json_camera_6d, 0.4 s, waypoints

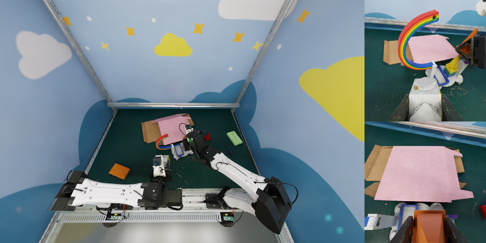R 32 108 721, -30 -21 93, 93 -27 24, 38. L -96 212 587, 2 -50 86, 100 -6 -6, 38. Camera 800, 2 -63 -78
{"right": {"position": [0.032, 0.108, 0.721], "rotation": [-0.199, -0.940, -0.278, 0.933, -0.269, 0.239], "gripper": 0.038}, "left": {"position": [-0.096, 0.212, 0.587], "rotation": [-0.078, -0.863, -0.500, 0.997, -0.058, -0.055], "gripper": 0.038}}

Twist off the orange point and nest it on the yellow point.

{"right": {"position": [0.029, 0.136, 0.756], "rotation": [-0.199, -0.940, -0.277, 0.934, -0.267, 0.239], "gripper": 0.031}, "left": {"position": [-0.106, 0.209, 0.589], "rotation": [0.014, -0.842, -0.540, 1.000, 0.005, 0.019], "gripper": 0.000}}
